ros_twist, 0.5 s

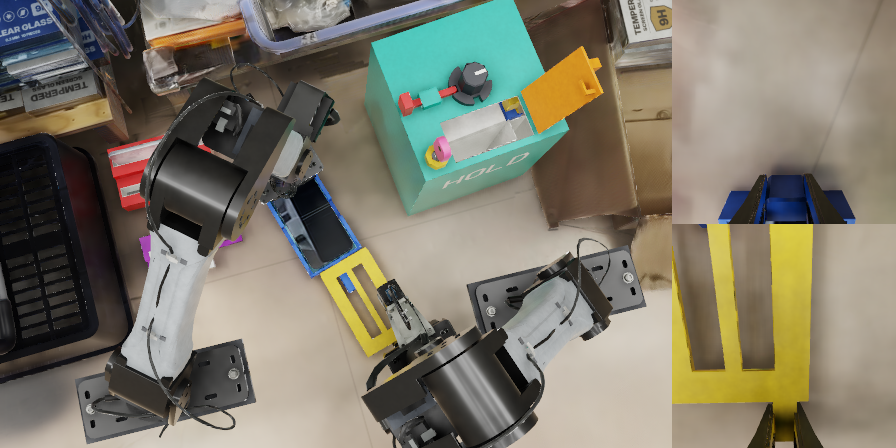R -19 -79 15, 22 5 -97, 29 -96 2, 14. L 276 52 20, 15 4 -99, 30 -95 1, 27. Camera -8 36 1157, 16 -4 -99, -23 -97 0

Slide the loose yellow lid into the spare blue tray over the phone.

right_twist: {linear: {x: -0.047, y: -0.013, z: 0.001}, angular: {x: -0.03, y: 0.14, z: -0.01}}
right_gripper: {position: 0.000}
left_twist: {linear: {x: 0.000, y: 0.000, z: 0.000}, angular: {x: 0.00, y: 0.00, z: 0.00}}
left_gripper: {position: 0.000}
